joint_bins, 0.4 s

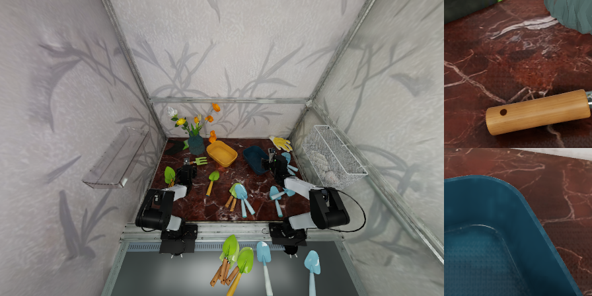R joints 12 83 36 21 6 -4, 414 -255 147, 90 4 -43, 9 -99 10, 82. L joints -9 83 25 28 -21 -2, 371 309 94, 85 24 -47, 19 -97 -15, 82. Camera -128 79 895, 65 -2 -76, -1 -100 1

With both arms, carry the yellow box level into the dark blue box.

136 149 168 96 107 130 201 104 129 152 100 132 139 202
